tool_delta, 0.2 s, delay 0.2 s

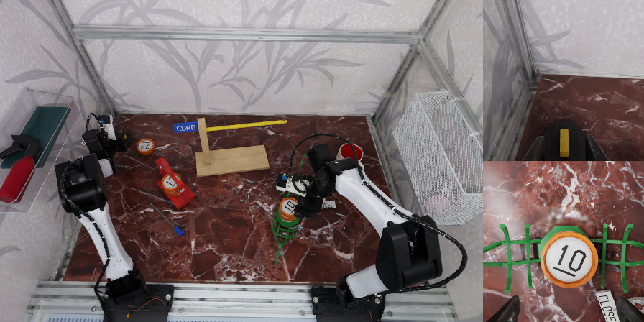R 192 830 409, -28 95 10, 33 0 94, 86. L -476 863 726, -6 33 94, 100 0 6, 35. Camera 945, 1 82 57, 100 -1 0

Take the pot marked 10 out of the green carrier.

R506502516500501500501 L500500500500500500501
